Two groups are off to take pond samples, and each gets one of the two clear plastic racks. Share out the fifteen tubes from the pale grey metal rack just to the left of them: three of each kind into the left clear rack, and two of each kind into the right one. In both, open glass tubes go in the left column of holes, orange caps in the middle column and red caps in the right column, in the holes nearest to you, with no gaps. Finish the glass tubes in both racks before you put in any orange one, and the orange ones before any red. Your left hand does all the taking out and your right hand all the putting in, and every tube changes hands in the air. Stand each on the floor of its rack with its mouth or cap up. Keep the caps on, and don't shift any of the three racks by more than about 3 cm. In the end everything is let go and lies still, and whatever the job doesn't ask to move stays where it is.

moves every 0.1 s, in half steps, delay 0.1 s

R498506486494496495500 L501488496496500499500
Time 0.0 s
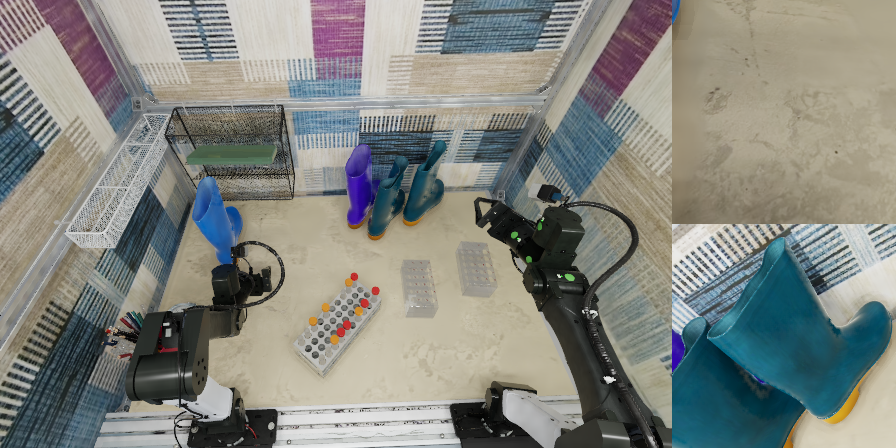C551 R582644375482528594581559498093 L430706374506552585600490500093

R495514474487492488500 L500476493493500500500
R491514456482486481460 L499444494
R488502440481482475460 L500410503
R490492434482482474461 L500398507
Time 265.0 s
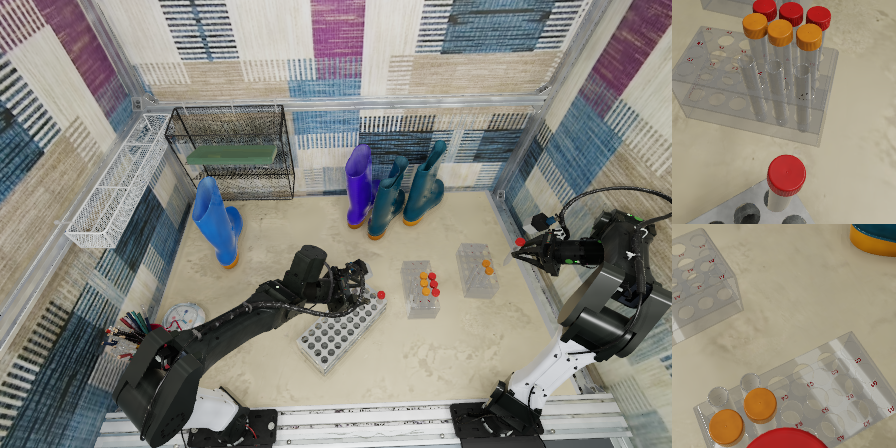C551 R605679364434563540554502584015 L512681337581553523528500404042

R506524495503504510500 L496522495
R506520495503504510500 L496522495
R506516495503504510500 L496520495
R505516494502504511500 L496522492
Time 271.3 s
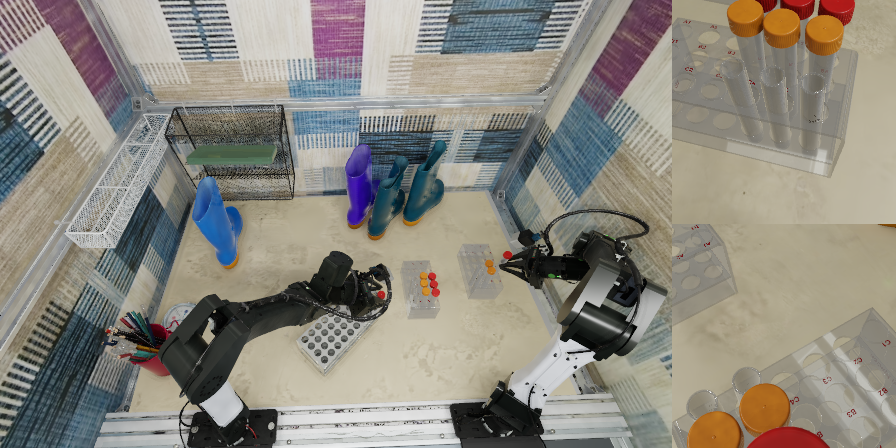C551 R603694365433561542556504583015 L525692341581555523528499404036

R500544507496500499500 L500500500498500499486
R500566507493500500500
R498578503489500502500 L500500500496500499500
R499584502487502500500 L500500500491500498500
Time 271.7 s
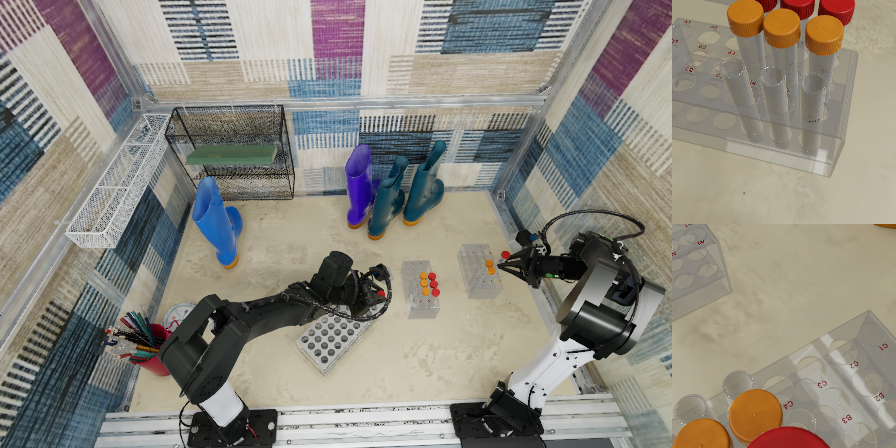C551 R603696366433561542555503583015 L525692341581555523528499404021

R498570499487502500500 L500500503488500499506
R500554497488500499500 L499500502486502499500
R502542497491500498514 L497498500486502499500
R504538495491500498512 L496498499487500498500
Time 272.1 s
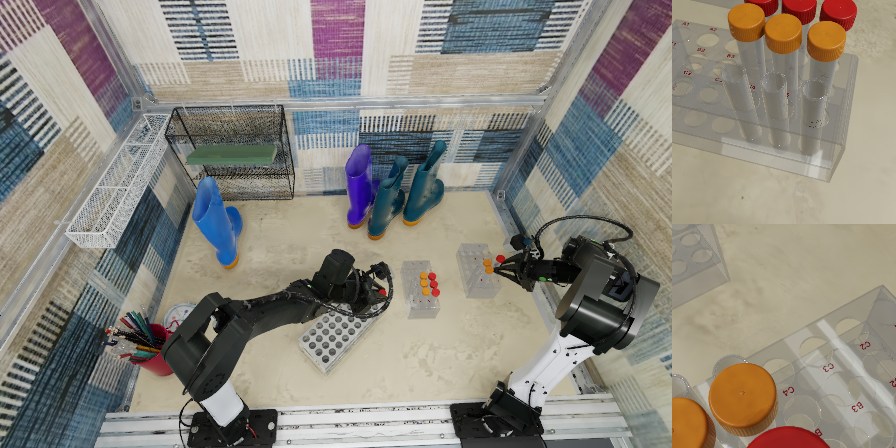C551 R602701367432561541556506583017 L526692342581555521527497404021

R503534492491500498508 L492492497488500499500
R506534489491500498500 L494488495490500500500
R516520479488500499500 L494476495493500500500
R529506469490498500500 L492466494493500500500
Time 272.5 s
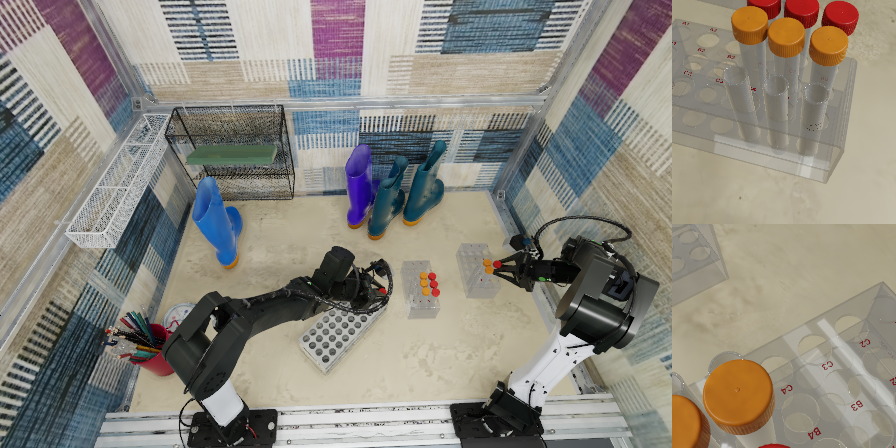C551 R602702367432561541556506583026 L526691342581556520528494404021

R534484468491498498500 L492450491493500500500
R541468469494500498500 L490434490
R522458474493498500500 L490418490
R512452481 L488414489
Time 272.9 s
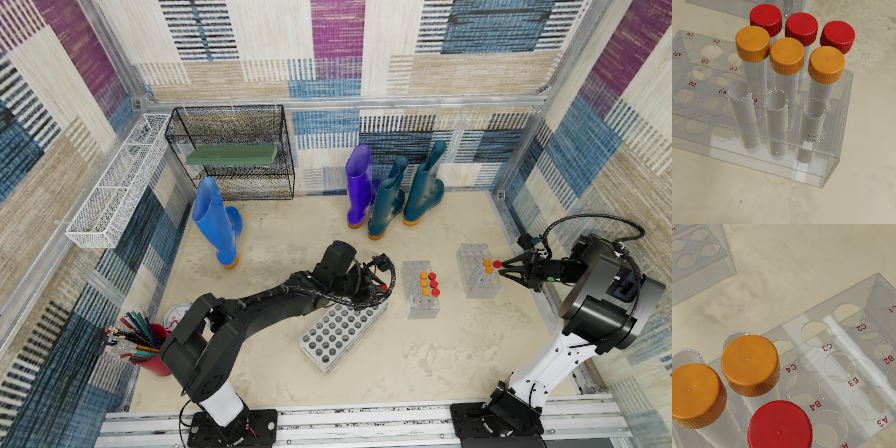C551 R605698364431562539555509583026 L526686343580557519528493404021

R481446485498492499509 L488416486
R451440488502486497509 L486420485
R427440487505482496505 L485430484
R411442488503478500500 L486442482494502501500
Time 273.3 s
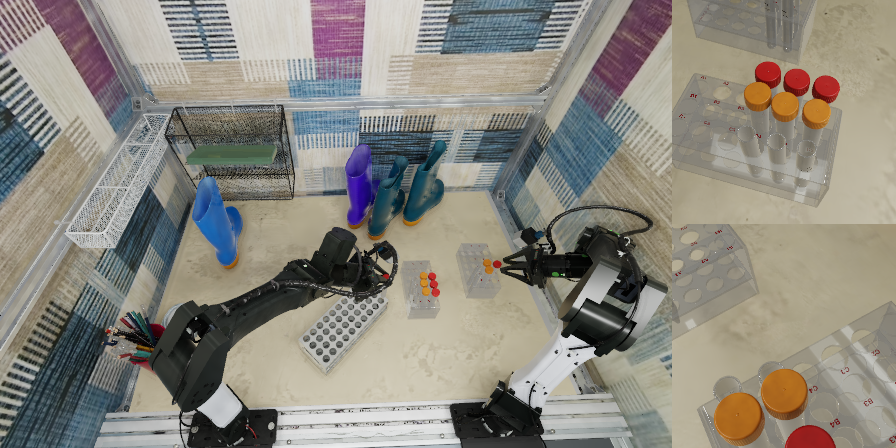C551 R601691363429561536552510585035 L526674343581555520528494404021

R412450486500480503500 L486450482493502502500
R437468487498488506500 L486460482494502501500
R438468488497490508500 L482456484
R431464488498488509500 L479454484
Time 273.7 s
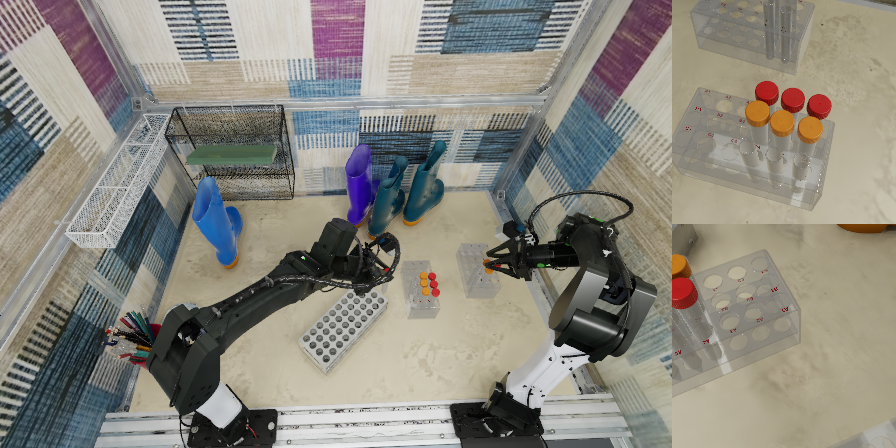C551 R588684362426561528541507591035 L526668343580556519528493404021

R417458487498486509500 L478444486
R433464489498490509500 L478446489
R434462490498490509500 L474450491
R432462491497490508500 L470454490
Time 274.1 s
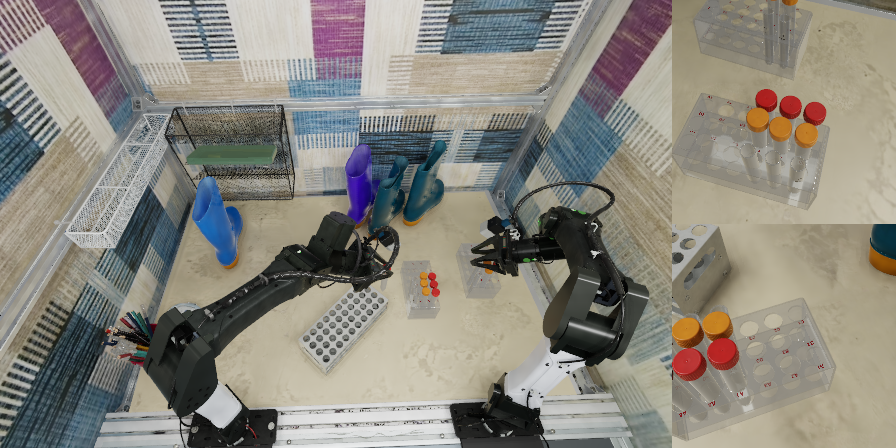C551 R577679361423560522533508594035 L525663343580557519528492404021

R423458492500486507500 L466454492501504498500
R436458494501490506500 L470458490
R438454496502490507500 L467458490502504497500
R434456498502490507500 L462462491502506497500
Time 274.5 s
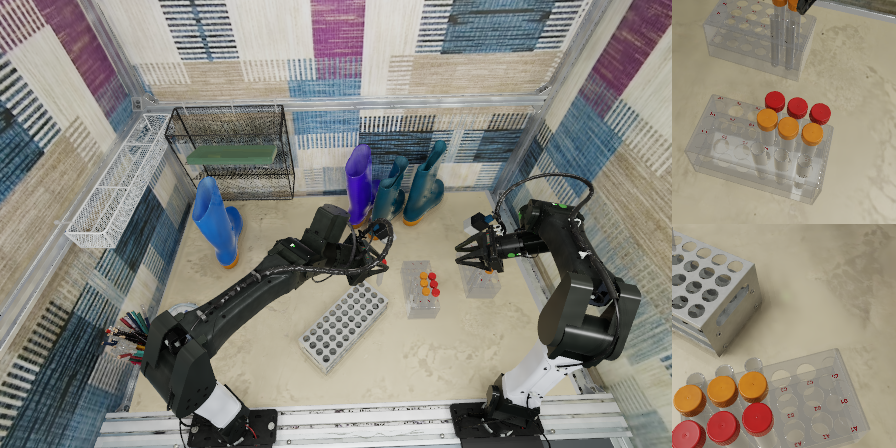C551 R565674360420558515524509597035 L522659344580557519528492404021

R422454496502486507500 L456462495504506498500
R437460497502490507500 L463464492504506498500
R439460501505490506500 L463466489504506498500
R435462503505490506500 L460470490502506497500
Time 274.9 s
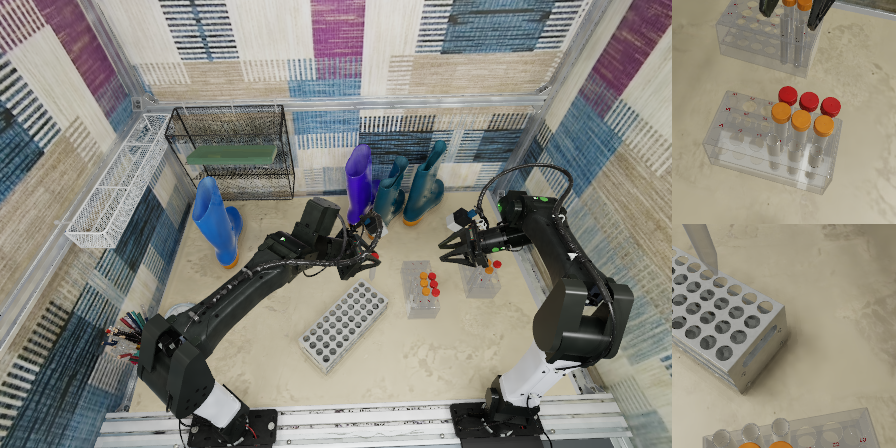C551 R554670358418557507516510598035 L517656346580557520528494404021

R422462504507486508500 L451472495502506497500
R439468504507490508500 L460474493502504497500
R440472507507490508500 L463474489505506496500
R434476508507490508500 L460476487505508496500
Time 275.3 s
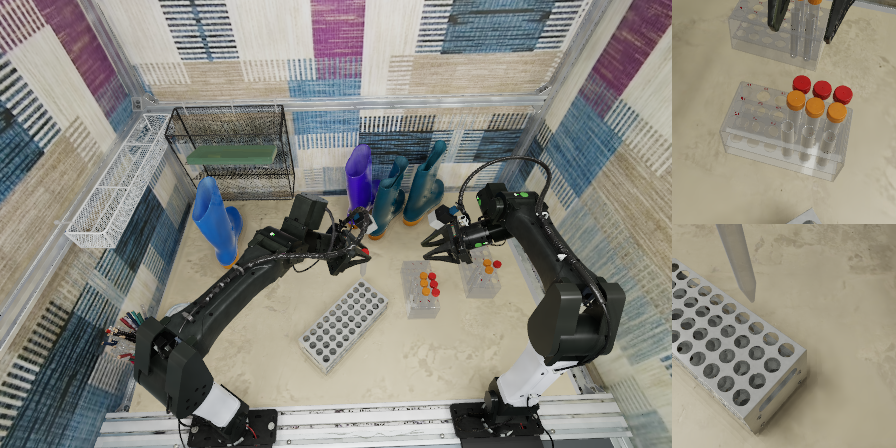C551 R542666357417555500507510599035 L512655349580557520528494404021

R418474508507486508500 L452478491505506496500
R438482508507488508500 L462480491502506497500
R440488512505490506500 L465482486502506497500
R434498515502488507500 L465482486502508497500
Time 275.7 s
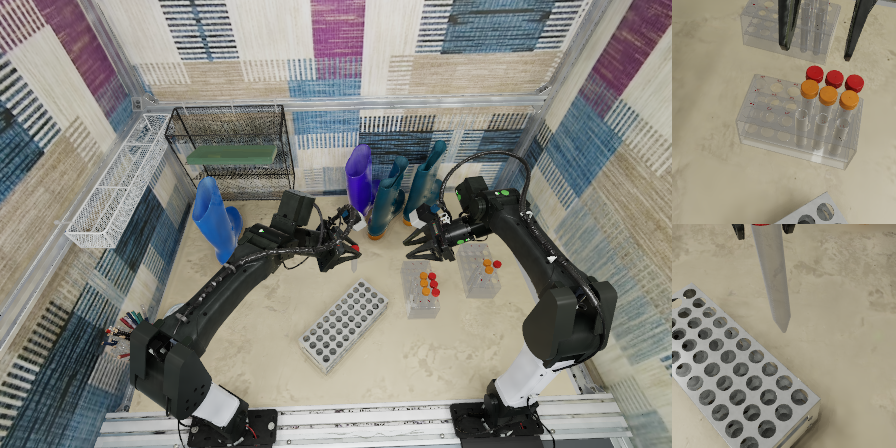C551 R531662355416554495498507600035 L507655351580557521528496404021

R419500514502484507500 L456480492502506497500
R412500511504482508500 L459480491502506497500
R425500513504486508500 L467478487502506497500
R439498514504490508500 L478480483501508496500
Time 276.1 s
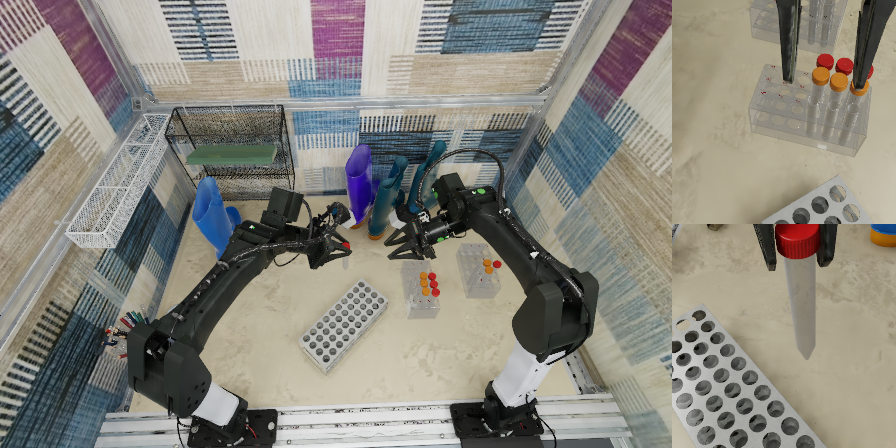C551 R519663355416552487489507599035 L501655353580557522528498404021

R449498514504492508500 L480482483501506496500
R456498515502494507500 L482484484501506496500
R466498515504494505500 L485484484
R472500514504496505500 L488484483
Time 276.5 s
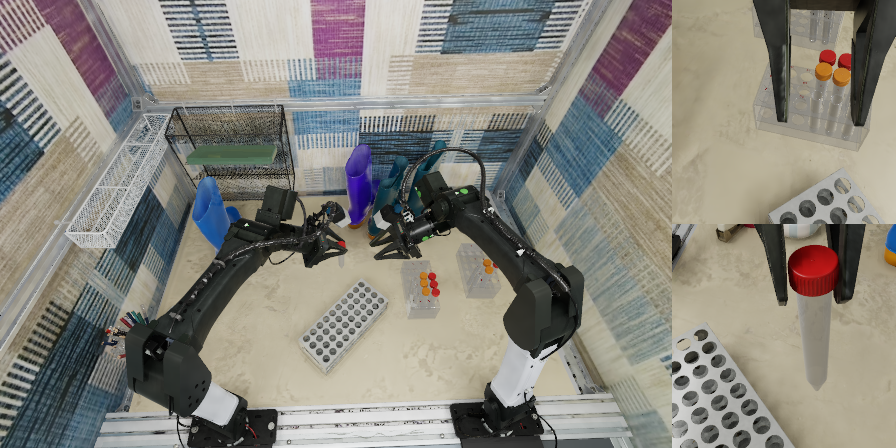C551 R511662354416551482483507598035 L499654353580556521527499404021

R476500512504496505500 L490484483
R477502510502496504500 L490484483
R474502511502496504500 L489484484
R475502513502496504500 L488486486
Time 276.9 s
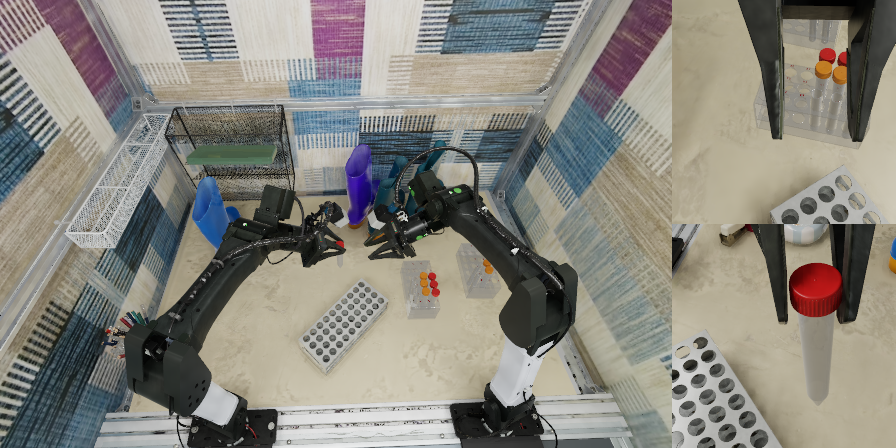C551 R508662354416551481481506598035 L498654353580556521526499403021

R476502512502496504500 L491484486
R483502512502496504500 L492486484
R489504512 L495486484
R492504511 L495488484
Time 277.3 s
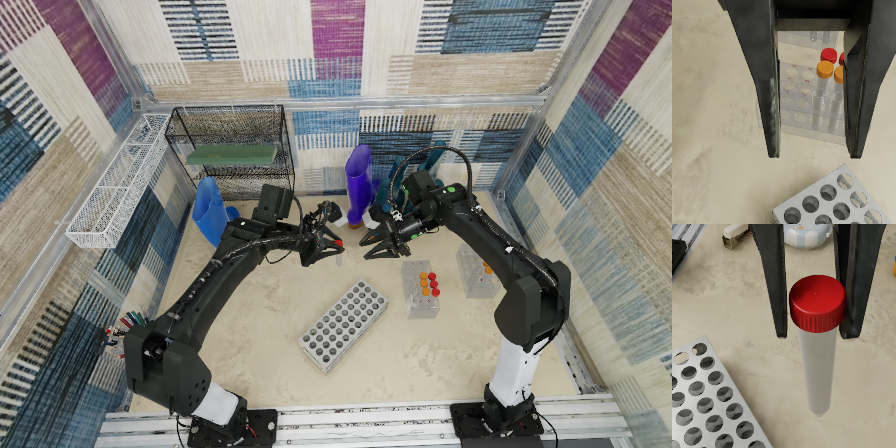C551 R506662354416551479479506598035 L497654353580556521526500403021

R493504510 L494488485
R494502508 L495488486
R494502508 L496488489
R494502508 L497490490
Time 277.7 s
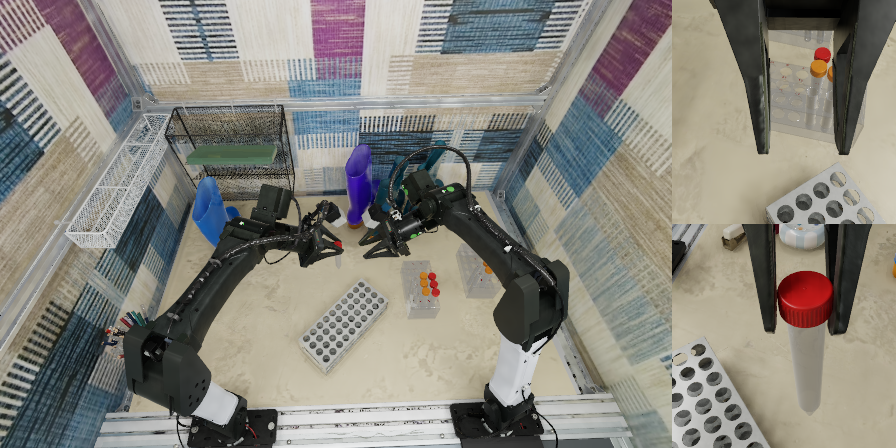C551 R505662355416550479479506598035 L497653352581556519525498403021

R495502506 L499492494
R496500505
hold
hold
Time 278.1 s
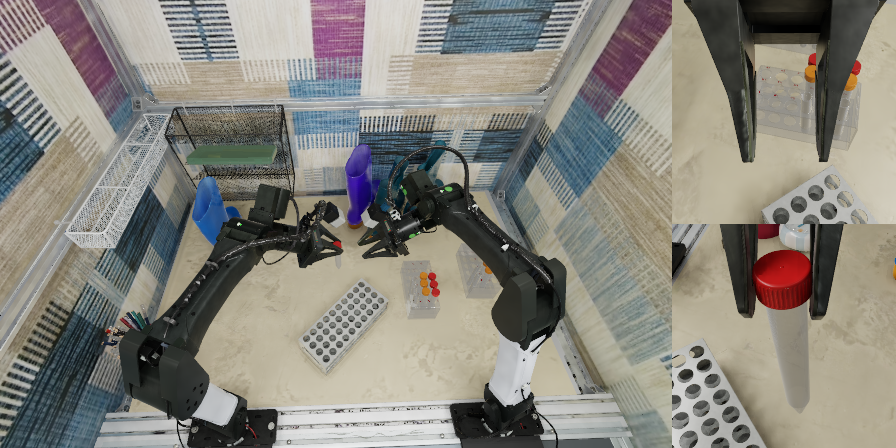C551 R505663355416550478479506598035 L496652351582555519524498403021

hold
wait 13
R498508499502502491500
R496514502502502484500
R468520499505504476500
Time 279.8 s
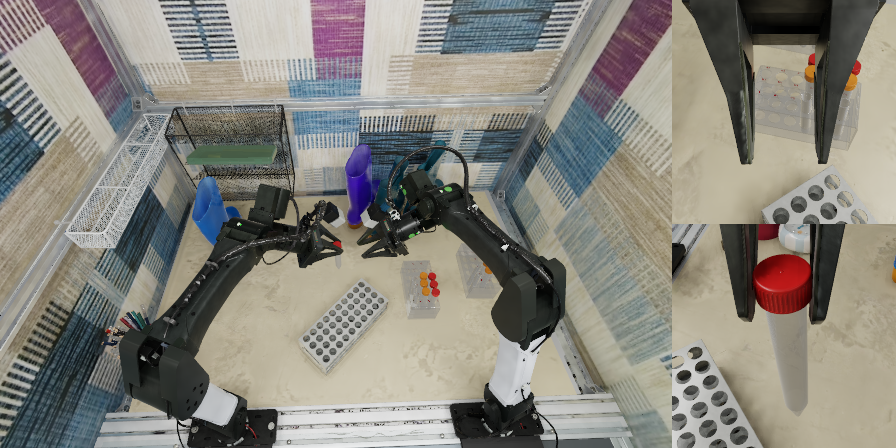C551 R504663355416550478478505597035 L496652351582555519524498403021

R444522498506506472500
R435524493504506475500
R437520500502508481500
R462516511502510487500
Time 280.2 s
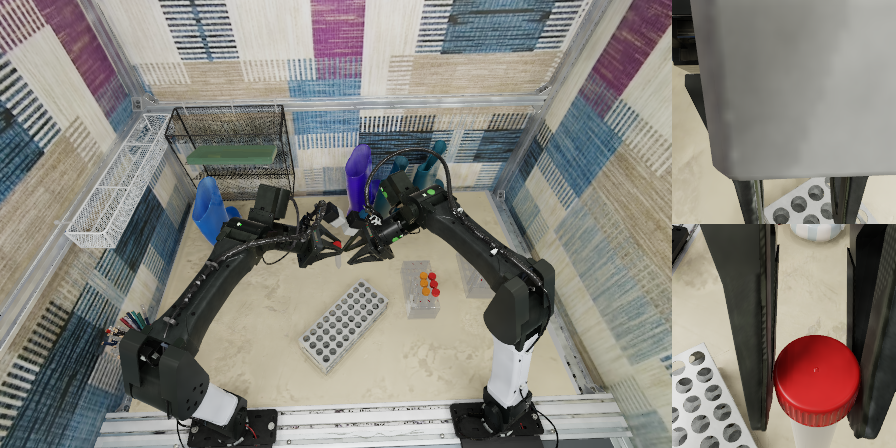C551 R495664351421557477475505597035 L496652351581555519524498403021

R481512515502510491500
R494508515500510493500
R498504516502508494500
R499504514502508494500
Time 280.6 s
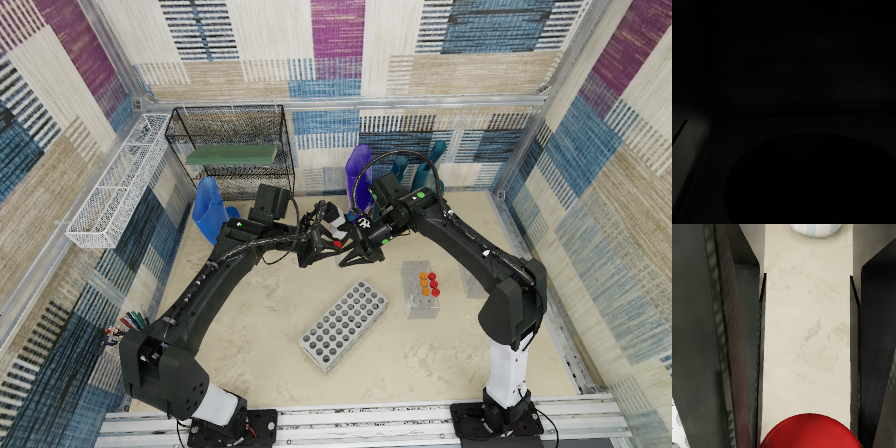C551 R491665351423559478476506597035 L496652351581555520524499403021

R500504513504506495500
R502504511501506496500
R502504511502506497500
R500502510502504497492
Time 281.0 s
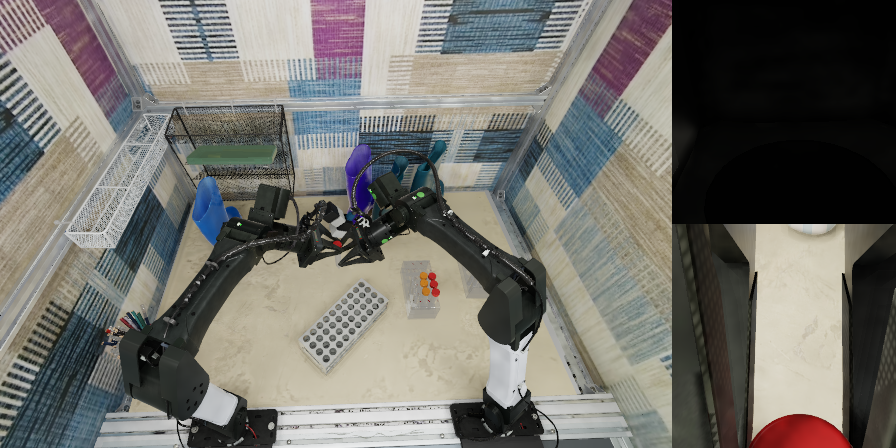C551 R491666352423560479477506597035 L496652352581555520525499403021

R501502508502504497492
R501502506501502498478
R500502503500502500482
R500502500500500500490 L498504499499498502514
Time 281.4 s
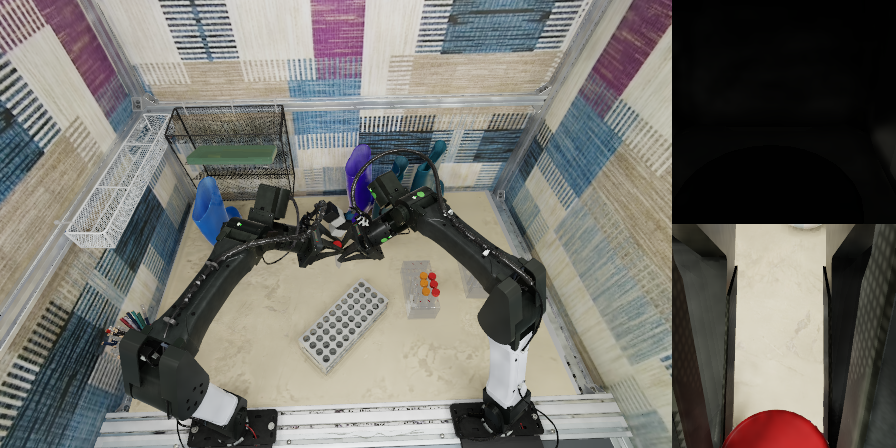C551 R491666353423561481479505598018 L496652352581555520525499403021

R500500500499500502495 L498504499499500502514
R504500498499500502495 L488496493499500502509
R508502499 L477490490
R526500502499502502506 L470486490
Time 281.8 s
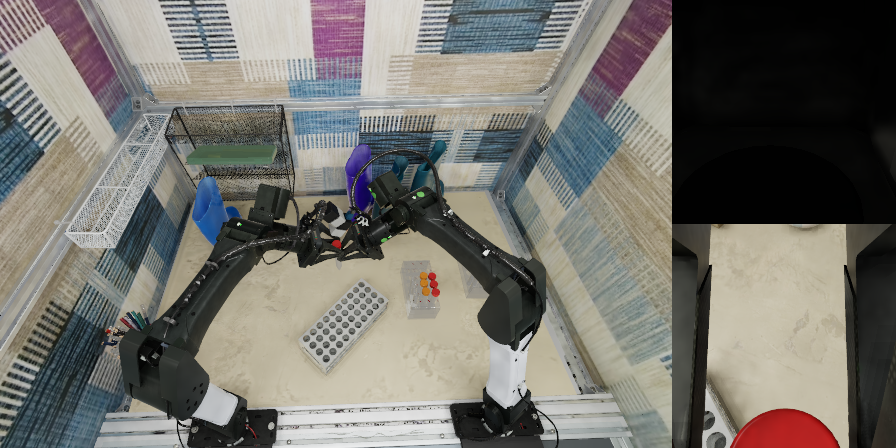C551 R491666353424562481479504598015 L496652352581555520525498403034

R544498505500506503500 L468480489
R570496503500514503500 L474470488
R590484500504520505500 L480466487504504495500
R594470496508522506500 L484464485505504494500
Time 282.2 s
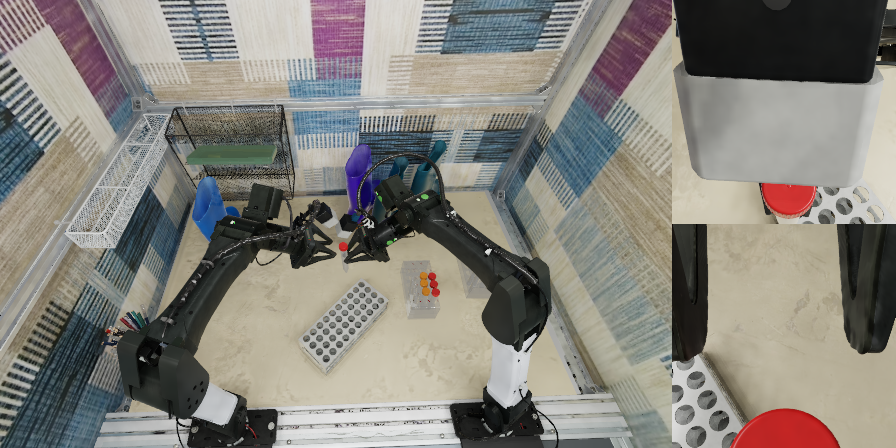C551 R497670354424563483485509598015 L492653352579558520527496404034

R591464496511522508500 L485464484505504494500
R589472495507524508500 L485464484506504495500
R594482496505524506500 L485460484508504493500
R566486495504518505500 L486460485508504493500
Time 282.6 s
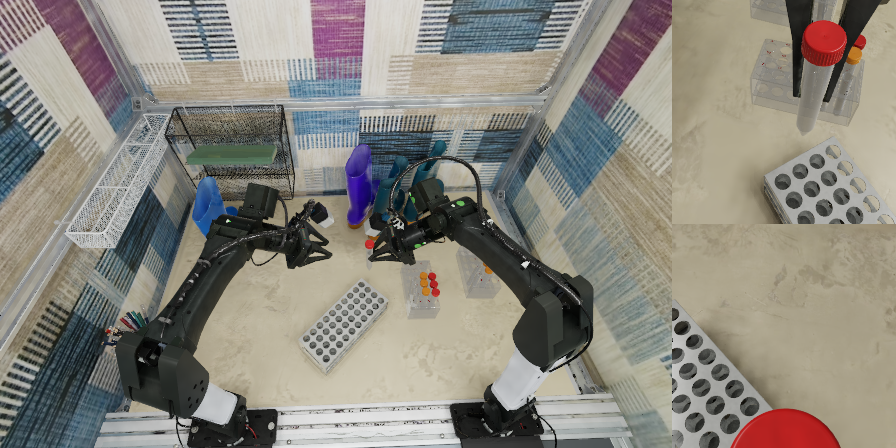C551 R512668354422562495498506600015 L489653351579558519527495404034

R563484493504516505500 L486458485508504493500
R569486492504518505500 L485460484508504493500
R586488490501522506500 L483460482508504493500
R570484490504518505500 L488462483508504493500
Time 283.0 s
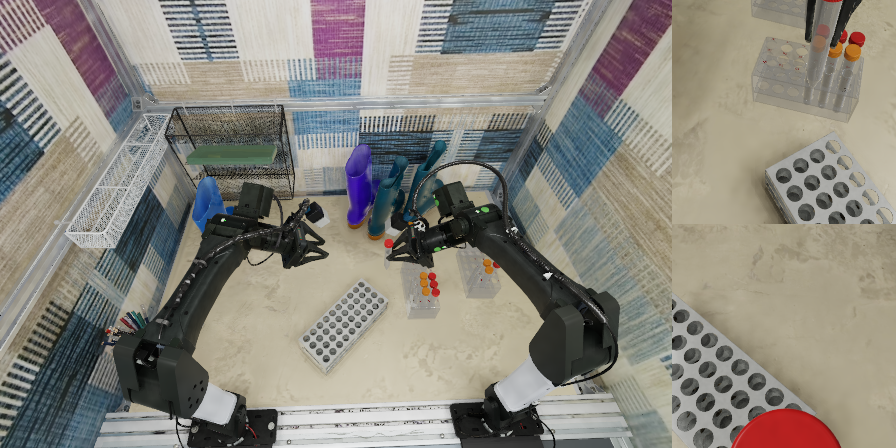C551 R524668355422562504510505599015 L487653351579558519527495404034

R565484487505516506500 L486462482508504493500
R569488482502516507500 L486460482508504493500
R583490483502518507500 L480460483508504493500
R564488486502512507500 L488460483508504493500
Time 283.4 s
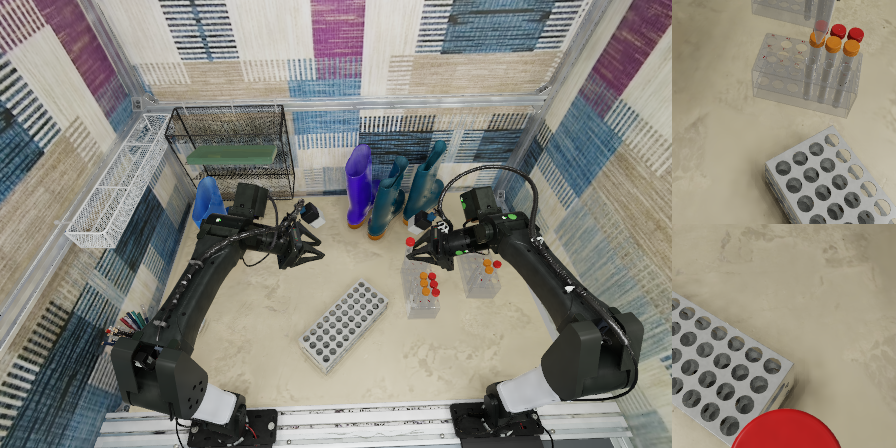C551 R536667356423562515523505597014 L485652350579558519527495404034

R560488480502512507500 L486462482508506493500
R564490476502512507500 L486462479508506493500
R581490476502518507500 L482462481508504493500
R560488478502512507500 L486464482508504493500
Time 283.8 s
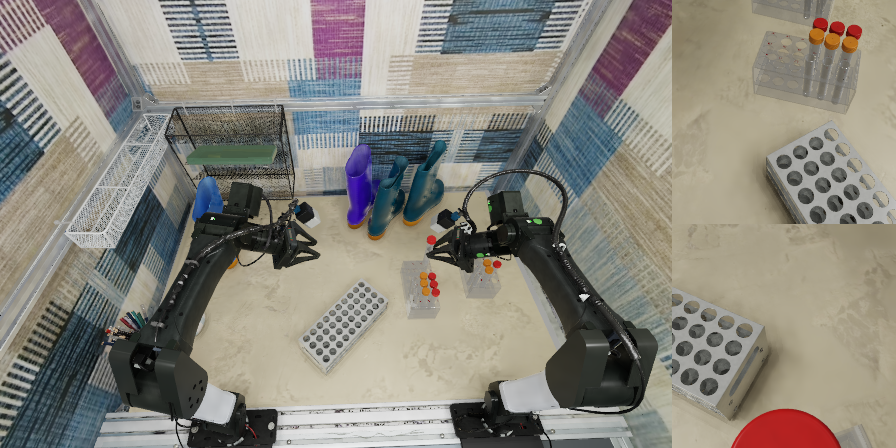C551 R548667357425562525534504594014 L483652350579558519526495404034

R555490477502510507500 L487464480508504493500
R558492476502512507500 L487462480508504493500
R575492477504518508500 L485462481508504493500
R555492477504512508500 L488462483508504493500
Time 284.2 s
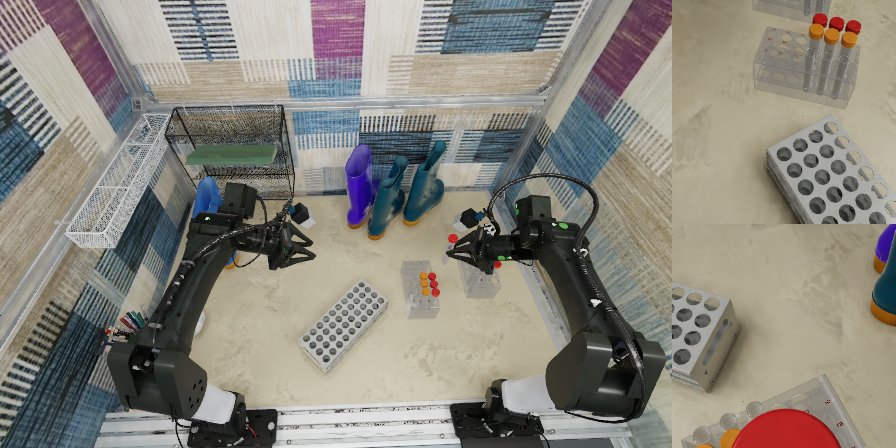C551 R561667358428561534545504589014 L480651349579558519526495404034

R550490477504510508500 L489464482508504493500
R556490480504512508500 L489464482508504493500
R572490482504518508500 L486464482508504493500
R553490483504512508500 L490464483508504493500
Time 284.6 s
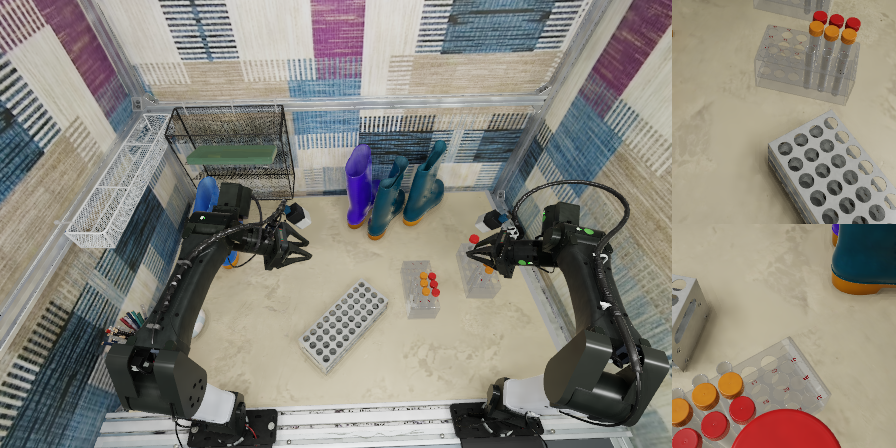C551 R573667357433560542555503583014 L478651349579558519526496404034

R549490485504512508500 L492464481508504493511
R555488487504514508500 L493464482505504494511
R574488491504520508500 L490464483505504494506
R555486494504514508500 L492464484506504492500
